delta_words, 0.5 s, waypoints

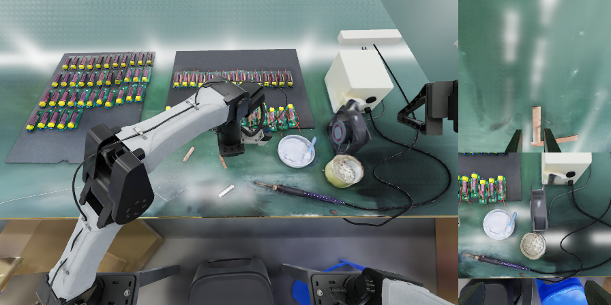R 324 269 195, 0 89 46, 100 0 0, 92. L -7 549 277, 1 100 1, 14 1 -99, 21. Camera 573, -2 90 44, 100 2 0

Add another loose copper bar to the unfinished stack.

R right 0 tipaway 0 L left 7 down 11 near 1 tipnear 1 ccw 1 tipleft 1 open 1
